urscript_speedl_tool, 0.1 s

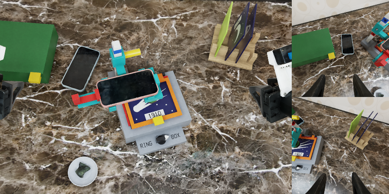R 284 610 297, -28 66 69, 92 0 38, 44. L -279 614 299, 25 66 71, 94 1 -35, 47. Camera 850, 3 92 40, 100 -4 0

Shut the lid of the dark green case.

speedl(in_tool([0.000, 0.000, 0.000, 0.00, 0.00, 0.00]), a=5) # right
rq_move(137) # right
speedl(in_tool([0.007, 0.000, 0.001, 0.03, 0.03, 0.01]), a=5) # left
rq_move(124) # left
